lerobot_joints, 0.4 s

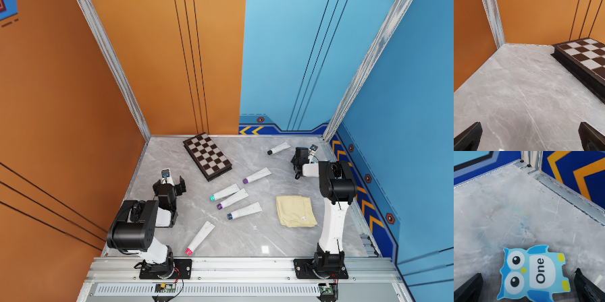R joints 0 127 73 14 33 26, 531 -396 18, 62 -55 -56, -66 -75 0, 96. L joints 0 88 15 58 -13 -2, 366 343 93, 92 23 -31, 22 -97 -5, 96. Camera -131 58 896, 65 1 -76, 0 -100 -1
{"right_j1.pos": -0.1, "right_j2.pos": 127.3, "right_j3.pos": 72.6, "right_j4.pos": 14.1, "right_j5.pos": 33.2, "right_j6.pos": 25.5, "right_grip.pos": 100, "left_j1.pos": -0.2, "left_j2.pos": 88.2, "left_j3.pos": 15.2, "left_j4.pos": 57.7, "left_j5.pos": -13.4, "left_j6.pos": -2.3, "left_grip.pos": 100}

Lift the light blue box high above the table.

{"right_j1.pos": -0.2, "right_j2.pos": 127.4, "right_j3.pos": 72.2, "right_j4.pos": 14.5, "right_j5.pos": 32.8, "right_j6.pos": 25.2, "right_grip.pos": 100, "left_j1.pos": -0.2, "left_j2.pos": 88.2, "left_j3.pos": 15.2, "left_j4.pos": 57.7, "left_j5.pos": -13.4, "left_j6.pos": -2.3, "left_grip.pos": 100}
